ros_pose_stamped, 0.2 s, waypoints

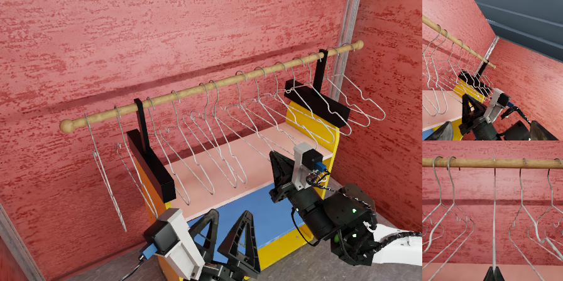R 424 -21 520, 92 3 39, 2 -100 2, 2. L 270 188 587, 56 -74 37, -79 -35 51, 70. Camera -2 351 952, 73 -37 -57, -47 -88 -3
right_pose: {position: {x: 0.4236, y: -0.0210, z: 0.5195}, orientation: {x: -0.554, y: -0.015, z: -0.832, w: 0.001}}
right_gripper: {position: 0.0020}
left_pose: {position: {x: 0.2697, y: 0.1880, z: 0.5874}, orientation: {x: 0.553, y: -0.096, z: 0.606, w: 0.564}}
left_gripper: {position: 0.0698}

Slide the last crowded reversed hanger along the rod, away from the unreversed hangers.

right_pose: {position: {x: 0.4235, y: -0.0209, z: 0.5197}, orientation: {x: -0.554, y: -0.015, z: -0.833, w: 0.002}}
right_gripper: {position: 0.0301}
left_pose: {position: {x: 0.2697, y: 0.1880, z: 0.5873}, orientation: {x: 0.553, y: -0.095, z: 0.607, w: 0.563}}
left_gripper: {position: 0.0704}
